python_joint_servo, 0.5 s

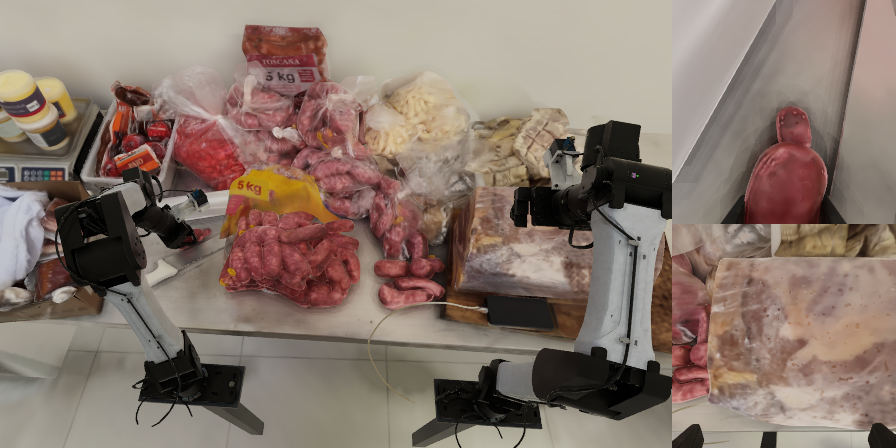R joints -12 77 97 -84 -5 -11, 275 -355 306, 44 0 -90, -1 -100 0, 95. L joints 24 111 69 -42 19 67, 353 408 22, 22 -24 -94, -71 -71 2, 39. Camera -159 -8 914, 54 4 -84, 6 -100 0
right.servo_j([-0.214, 1.349, 1.696, -1.471, -0.085, -0.189])
right.gripper.move(0.095)
left.servo_j([0.420, 1.937, 1.204, -0.728, 0.323, 1.176])
left.gripper.move(0.039)

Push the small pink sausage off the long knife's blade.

left.servo_j([0.477, 2.135, 1.458, -0.950, 0.415, 1.701])
left.gripper.move(0.037)
